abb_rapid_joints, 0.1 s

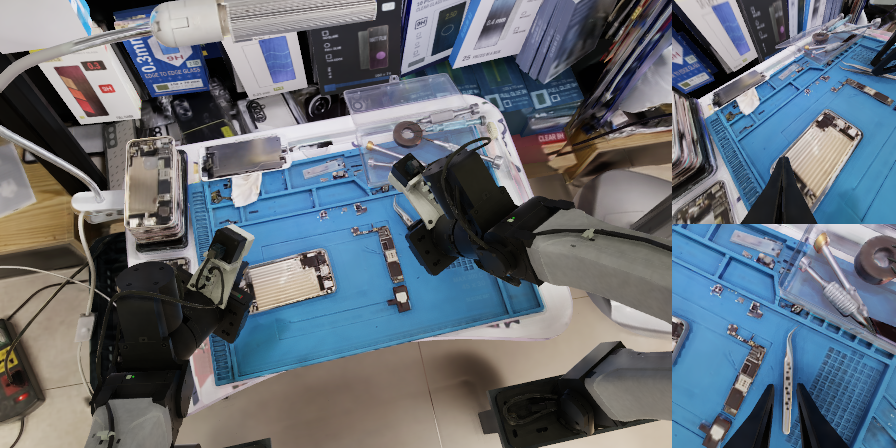R joints 26 80 33 -14 0 -1, 268 -111 27, 42 22 -88, 46 -89 -1, 25. L joints -9 59 10 11 25 22, 253 145 55, 63 -52 -57, -66 -75 -6, 0. Camera 8 65 780, 36 -7 -93, -20 -98 0
T_ROB_R: MoveAbsJ [26.1,80.2,33.4,-14.1,-0.3,-1.3], vmax, fine, tool0;
T_ROB_R: g_MoveTo 25.2;
T_ROB_L: MoveAbsJ [-9.1,59.5,9.9,11.2,24.9,22.4], vmax, fine, tool0;
T_ROB_L: g_MoveTo 0.0;

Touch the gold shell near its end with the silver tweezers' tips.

T_ROB_R: MoveAbsJ [26.0,81.8,31.5,-11.8,0.3,-0.6], vmax, fine, tool0;
T_ROB_R: g_MoveTo 26.1;
T_ROB_L: MoveAbsJ [-9.1,59.5,9.9,11.1,24.9,22.4], vmax, fine, tool0;
